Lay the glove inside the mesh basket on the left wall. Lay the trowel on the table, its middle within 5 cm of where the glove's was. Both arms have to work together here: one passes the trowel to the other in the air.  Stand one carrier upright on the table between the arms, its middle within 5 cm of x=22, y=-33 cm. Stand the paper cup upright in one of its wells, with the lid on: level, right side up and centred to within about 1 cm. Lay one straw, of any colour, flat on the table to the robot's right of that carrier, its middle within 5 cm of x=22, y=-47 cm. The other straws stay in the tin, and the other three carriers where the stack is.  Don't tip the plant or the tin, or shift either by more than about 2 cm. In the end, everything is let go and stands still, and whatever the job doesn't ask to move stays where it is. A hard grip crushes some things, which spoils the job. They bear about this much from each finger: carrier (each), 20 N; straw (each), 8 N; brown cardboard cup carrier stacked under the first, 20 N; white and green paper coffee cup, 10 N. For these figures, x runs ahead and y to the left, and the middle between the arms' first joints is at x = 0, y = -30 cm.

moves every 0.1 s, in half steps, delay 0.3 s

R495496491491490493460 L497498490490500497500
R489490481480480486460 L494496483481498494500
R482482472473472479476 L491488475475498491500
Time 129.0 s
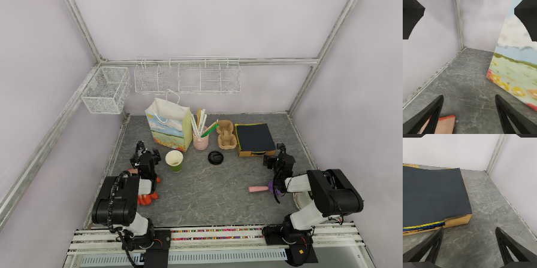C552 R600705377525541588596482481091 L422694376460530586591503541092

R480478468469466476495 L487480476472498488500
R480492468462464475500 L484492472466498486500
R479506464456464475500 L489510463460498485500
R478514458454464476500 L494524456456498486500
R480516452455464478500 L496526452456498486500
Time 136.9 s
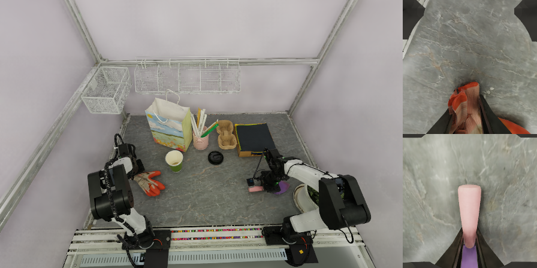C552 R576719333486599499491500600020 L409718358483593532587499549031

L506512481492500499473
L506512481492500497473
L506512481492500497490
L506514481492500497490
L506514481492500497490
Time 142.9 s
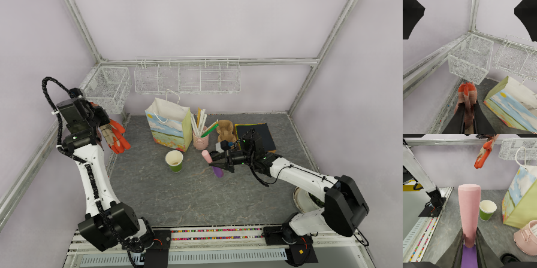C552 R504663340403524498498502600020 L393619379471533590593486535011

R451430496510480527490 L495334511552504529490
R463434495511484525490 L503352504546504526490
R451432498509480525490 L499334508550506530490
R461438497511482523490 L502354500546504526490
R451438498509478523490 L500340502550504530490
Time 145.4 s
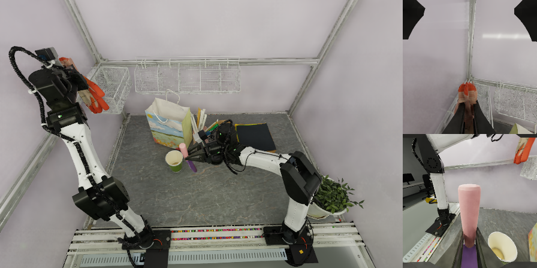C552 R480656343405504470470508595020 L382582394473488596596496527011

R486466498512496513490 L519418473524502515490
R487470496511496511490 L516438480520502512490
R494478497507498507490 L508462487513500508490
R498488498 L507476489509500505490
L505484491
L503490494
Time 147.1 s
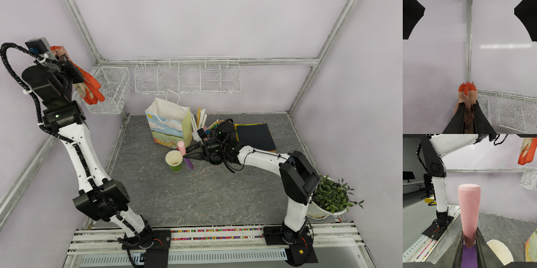C552 R478651342405500468468501595020 L385570390475475593597500526010

L499508504
L499508504
L498506502
L498506502
L498504502
L498504502
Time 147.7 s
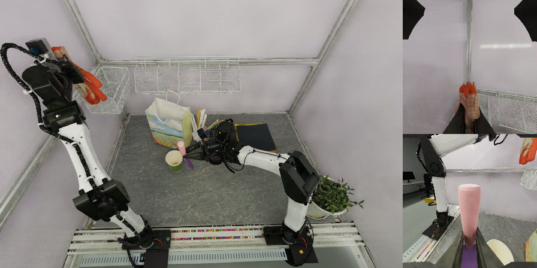C552 R478651342405500468468501595020 L385571390475475594597500526009

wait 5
L496502531506502501491
L494500559512504502491
L489500588519504506491
L489500584519504504491
L488492580525502505491
L489472572531500506491
L492458576539500509491
L494466561533500508491
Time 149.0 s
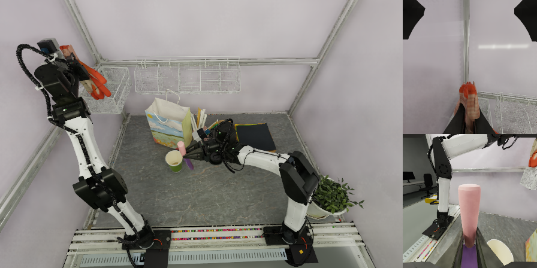C552 R478651342405500468468501595020 L383576404479473594598499522009

L499494553525502505491
L499508542519502506491
L504526534510502503491
L504548534502502502491
L504550528498500500491
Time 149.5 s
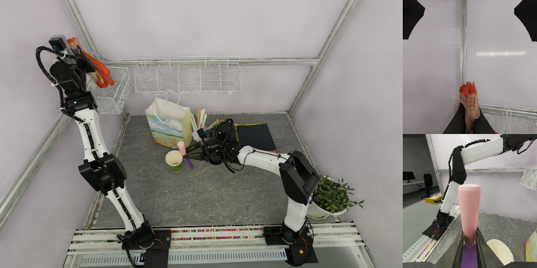C552 R478651342405500468468501595020 L382575417482459590598500519009

L506562528485502496491
L511554519477502497491
L512542513478502499491
L515554510467504496491
L519562506459506495491
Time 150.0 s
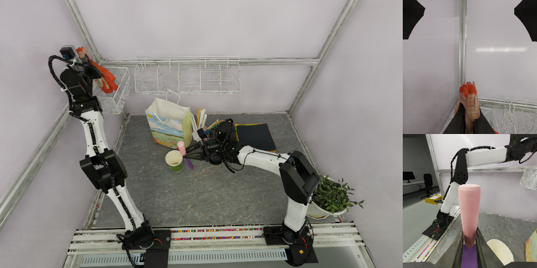C552 R478651342405500468468501595020 L380588423482466592598498519009

L521574503451508494491
L522576499451508494491
L524552497461506497491
L522568501459508493491
L517582508457508492491
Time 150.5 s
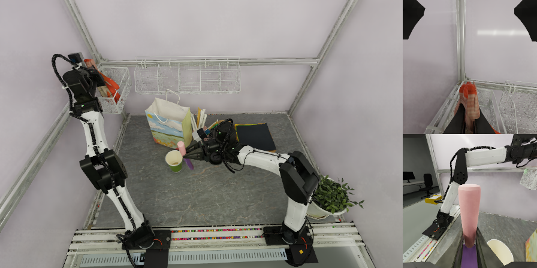C552 R478651342405500468468501595020 L380601425482489598598498518009

L515590510456508490491
L514594514456508490491
L509590519464506491491
L503562524479504495491
L502536528494504499491
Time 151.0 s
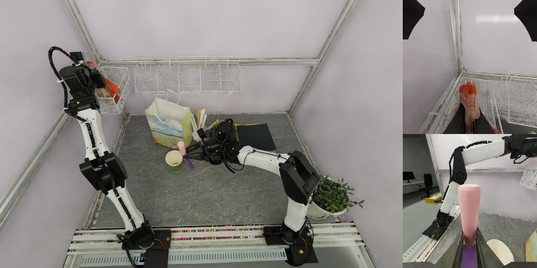C552 R478651342405500468468501595020 L382604423483504599599500517009

L501530526496504499491
L501532526496504499491
L501532524496504499491
L501532524494504499491
L501532524494504499491
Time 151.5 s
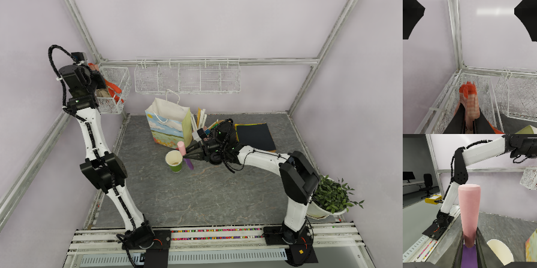C552 R478651342405500468468501595020 L382605423484507598599500517009

L503532524494504499491
L502532518494504497491
L506526513494504499491
L507518509
L507516507
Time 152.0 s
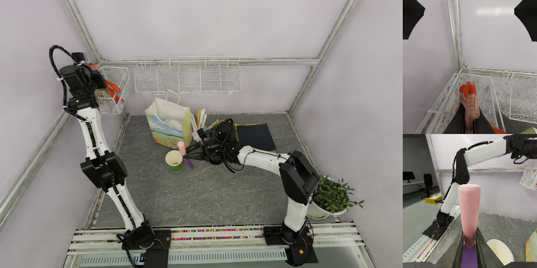C552 R478651342405500468468501595020 L381607425484508598599500516009

L509516505
L509514505
L508514503
L506512503
L506512503
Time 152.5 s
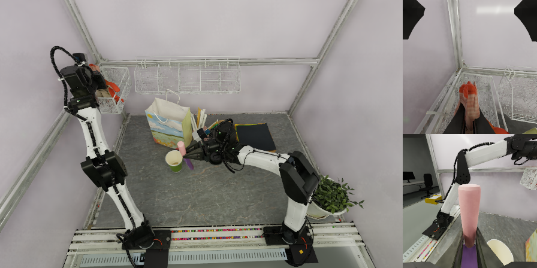C552 R478651342405500468468501595020 L381607426484508598599501516009

L506512503
L506510503
L506508503
L506508503
L506506501
L506504501
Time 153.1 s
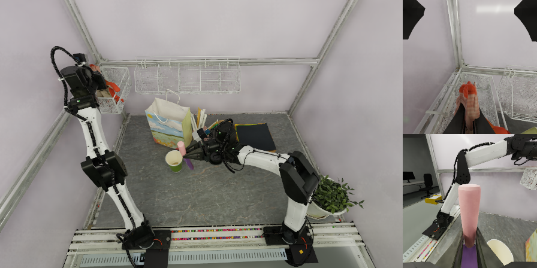C552 R478651342405500468468501595020 L381608426484509598599501516009

L504502501
L502502502
L494496497
L487486492506494501491
L487484492506494501491
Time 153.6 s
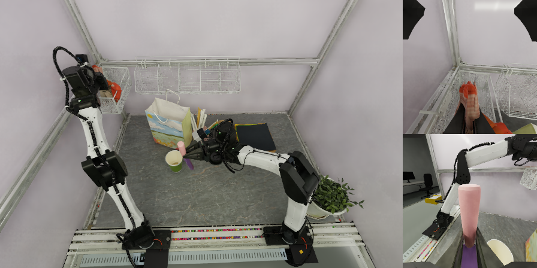C552 R478651342405500468468501595020 L384611427487512598599499513009

L489480491506496501491
L492474489506496501491
L495474491506496501491
L497474490506496501540
L497476490506496501540
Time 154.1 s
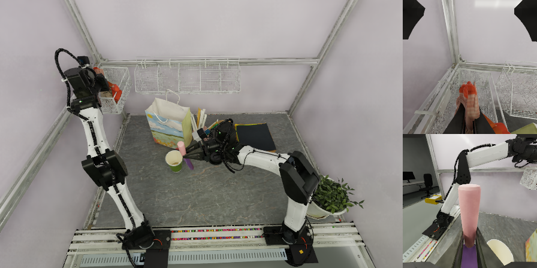C552 R478651342405500468468501595020 L383612427487512598599499513009

L497476490504496503540
L497474490507498505522
L497474492507498505516
L497472492507498505505
L499472492507498505500
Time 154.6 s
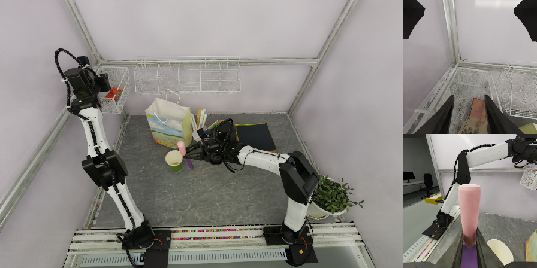C552 R478651342405500468468501595020 L383613427487513598599498514064

L499474492507498505500
L501474494507498505500
L501476494506498503500
L500484498
L497482496506498503500
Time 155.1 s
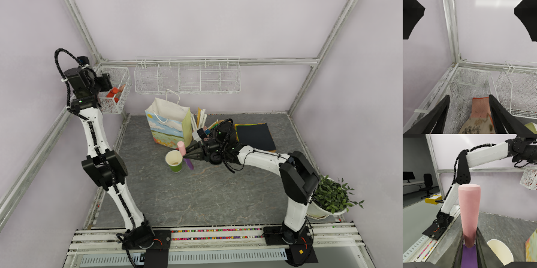C552 R478651342405500468468501595020 L383612427487512598599498514069

L496478497508498503500
L499440480521498503500
L504406465533498504500
L519416443529500502500
L527438428522504501500
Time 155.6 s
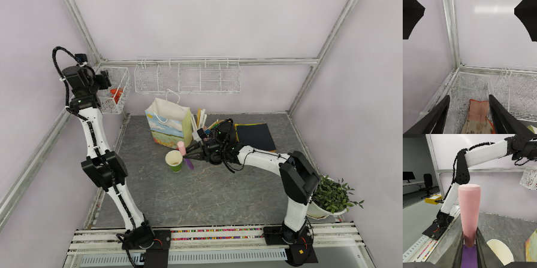C552 R478651342405500468468501595020 L383606426486506599599500514069

L530468421512508500500
L519486443508508499500
L520504449504510497500
L524522450497514496500
L531534444493516495500
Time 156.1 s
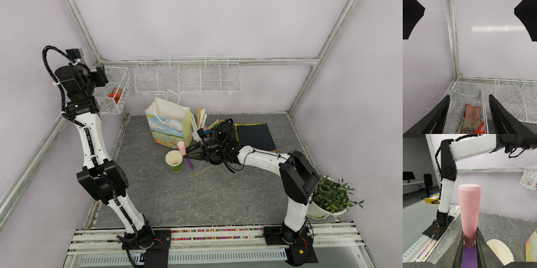C552 R478651342405500468468501595020 L390591411487490599599501513069

L526526452495514495500
L534524453496518497500
L540534454496522497500
L546552452491524495500
L534550465491520495500
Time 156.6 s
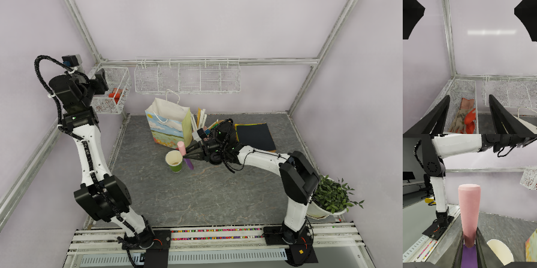C552 R478651342405500468468501595020 L398589398494488599600502506069

L538552469493524495500
L542558470494526497500
L550574467489530495500
L541562476489526495500
L543558474491526495500
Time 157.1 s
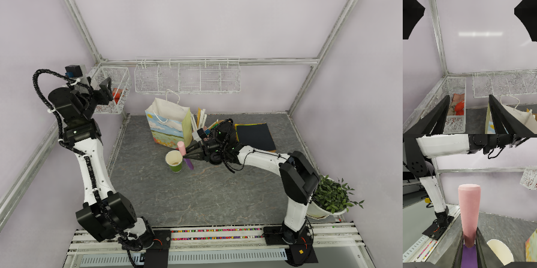C552 R478651342405500468468501595020 L408594387507488599600503493069

L544564470491528495500
L550576465487530494500
L539566475489526493500
L541562472489526495500
L544566470489528495500
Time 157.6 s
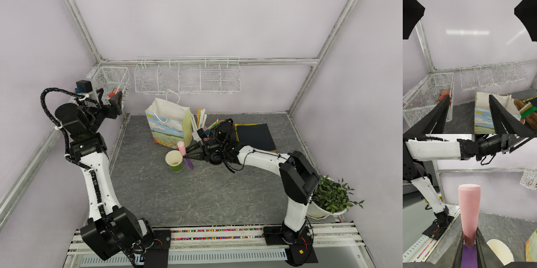C552 R478651342405500468468501595020 L419601378524490597597504477069

L552576463487530494500
L539566475487524494500
L541564472487526494500
L544566470487528494500
L554578463485532492500
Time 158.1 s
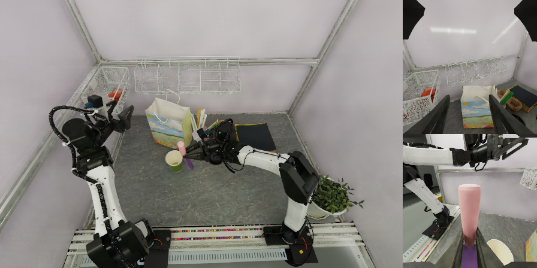C552 R478651342405500468468501595020 L430608369538490592592505462069

L543566474485526492500
L545564472485528492500
L548566469485528492500
L558576462483532492500
L547566472483528492500
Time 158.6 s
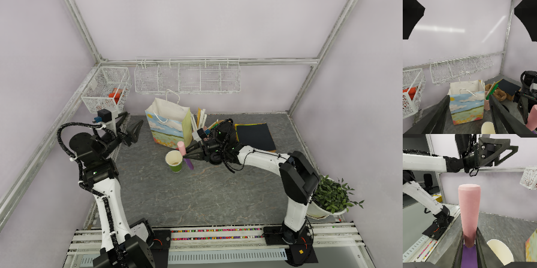C552 R478651342405500468468501595020 L439613360551491585586507449069

L547564472483528492500
L548568469481528492500
L556578462479532491500
L543566472481526490500
L541566474481526492500
